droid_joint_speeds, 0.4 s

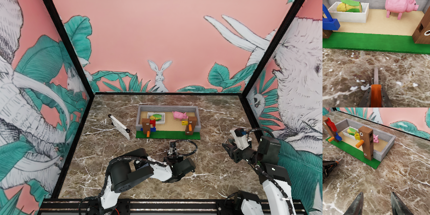R joints -13 40 35 -34 -38 -27, 245 -257 192, 73 45 -51, 52 -85 0, 42. L joints -71 115 53 4 -54 -55, 276 -3 26, 87 3 -50, 5 -100 3, 15. Camera -106 61 884, 64 0 -77, 1 -100 1

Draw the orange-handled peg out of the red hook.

[0.00, 0.00, 0.00, 0.00, 0.00, 0.00, 0.53, 0.00, 0.00, 0.00, 0.00, 0.00, -0.01, 1.00]
